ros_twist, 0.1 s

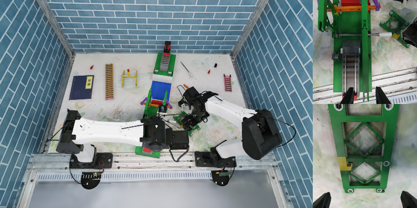R 183 -204 57, 1 1 -100, 60 -80 0, 92. L 77 -18 209, 49 -9 -86, -19 -98 -1, 31. Camera -171 13 890, 49 -3 -87, -1 -100 2

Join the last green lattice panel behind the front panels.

right_twist: {linear: {x: -0.010, y: -0.005, z: -0.034}, angular: {x: -0.02, y: 0.03, z: 0.00}}
right_gripper: {position: 0.092}
left_twist: {linear: {x: 0.000, y: 0.000, z: 0.000}, angular: {x: 0.00, y: 0.00, z: 0.00}}
left_gripper: {position: 0.030}
